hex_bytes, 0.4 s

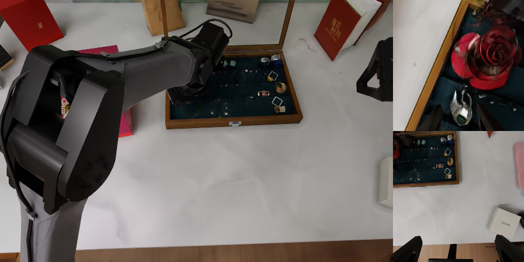R 271 254 217, 0 90 44, 100 0 0, 92. L -34 518 419, -17 86 48, 91 -6 42, 44. Camera 559, 0 87 49, 100 0 0

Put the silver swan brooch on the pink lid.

8008008008008008000007EF7F881B800800800863
